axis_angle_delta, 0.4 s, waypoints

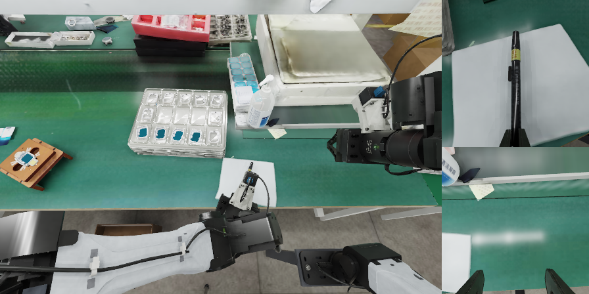R 258 -298 188, 50 -3 -87, -4 -100 1, 58. L 175 -65 35, 66 -25 -71, -38 -92 -3, 8. Camera 57 -4 565, 47 -1 -88, -1 -100 0

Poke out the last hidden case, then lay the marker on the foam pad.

right position: 0.1 0.1 -0.4; rotation: 0.20 0.98 0.04 1.3; gripper: 5.8
left position: 0.4 -0.2 0.2; rotation: -0.54 -0.71 -0.45 0.5; gripper: 0.0
